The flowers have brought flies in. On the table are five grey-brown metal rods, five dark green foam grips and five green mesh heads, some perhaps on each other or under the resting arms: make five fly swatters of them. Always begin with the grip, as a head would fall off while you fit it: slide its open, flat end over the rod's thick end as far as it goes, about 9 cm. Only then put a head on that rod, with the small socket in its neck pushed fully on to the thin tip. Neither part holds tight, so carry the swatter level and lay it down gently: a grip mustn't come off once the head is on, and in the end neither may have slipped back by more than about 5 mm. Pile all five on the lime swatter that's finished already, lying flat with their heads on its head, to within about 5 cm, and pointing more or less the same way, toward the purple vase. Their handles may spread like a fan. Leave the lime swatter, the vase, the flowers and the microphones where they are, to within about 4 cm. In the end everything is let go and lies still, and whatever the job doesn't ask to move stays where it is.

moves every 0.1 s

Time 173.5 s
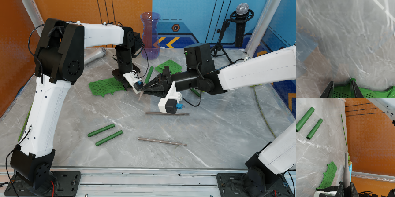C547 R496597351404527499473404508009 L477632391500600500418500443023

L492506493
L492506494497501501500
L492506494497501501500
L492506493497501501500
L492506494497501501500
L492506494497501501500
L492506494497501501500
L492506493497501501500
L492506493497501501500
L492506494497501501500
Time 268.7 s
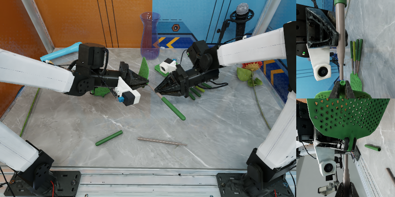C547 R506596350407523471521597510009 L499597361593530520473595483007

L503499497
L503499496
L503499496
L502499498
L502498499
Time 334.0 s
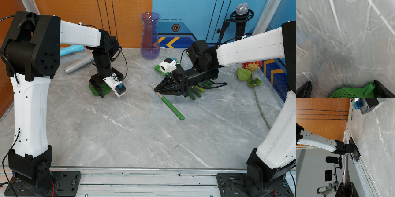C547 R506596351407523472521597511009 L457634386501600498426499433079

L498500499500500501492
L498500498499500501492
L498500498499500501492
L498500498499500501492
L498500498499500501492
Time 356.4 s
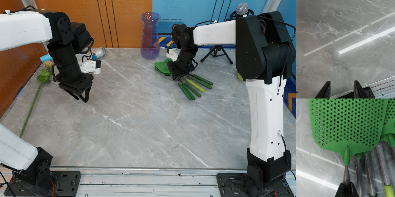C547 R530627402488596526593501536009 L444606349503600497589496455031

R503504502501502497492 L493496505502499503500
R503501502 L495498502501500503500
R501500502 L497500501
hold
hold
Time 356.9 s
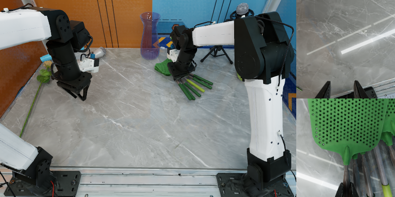C547 R531628402491596527594499535009 L442605350500600498589499455031

hold
hold
hold
hold
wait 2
R500500499499500501514
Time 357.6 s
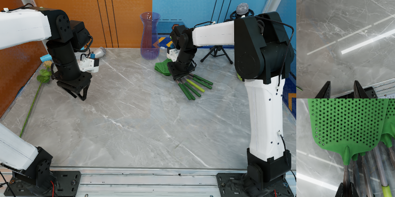C547 R531628403491596528594499535009 L442605350499600498589500455031

R500500499499500500508
R500500499499500500506
hold
hold
hold
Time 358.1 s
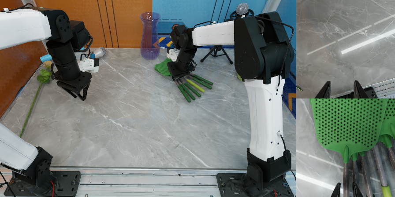C547 R531628403491596528594499535017 L442605350499600498589500455031

hold
R501495499
R501489499
R500479500
R501471499
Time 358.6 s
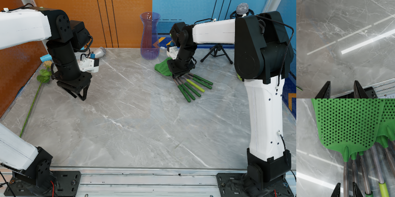C547 R531625403491596527594499535017 L442605350499600498589500455031

R502466496
R504464492
R511460475
R516454460
R520451451
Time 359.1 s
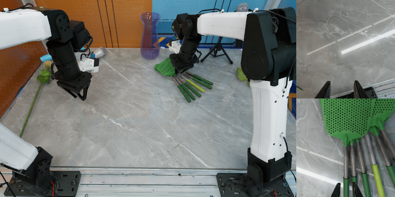C547 R533614397492596525594499535017 L442605350499600498589500455031

R521454450503500501500
R517467459
R514480466
R509490479
R506494487
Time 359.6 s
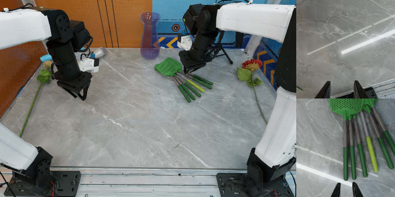C547 R538604385491596527594499535017 L442605350499600498589500455031

R504495492
R503494493
R503494494
R503493494
R502493495
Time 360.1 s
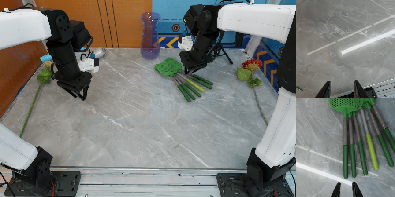C547 R539604383491596527594499535017 L442605350499600498589500455031

R502495497
R501498499
hold
hold
hold
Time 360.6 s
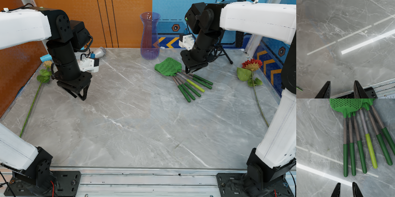C547 R539602383491596528594499535017 L442605350499600498589500455031

hold
hold
hold
hold
hold
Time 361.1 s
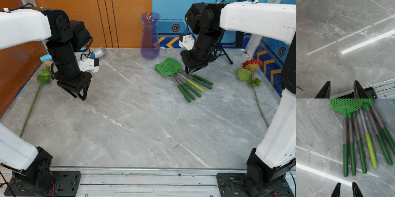C547 R539602383491596528594499535017 L442605350499600498589500455031

hold
hold
hold
hold
hold
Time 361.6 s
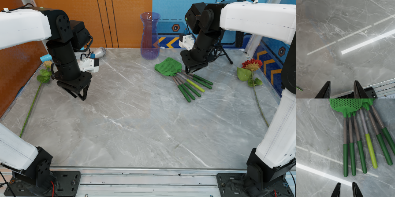C547 R539602383491596528594499535017 L442605350499600498589500455031

done
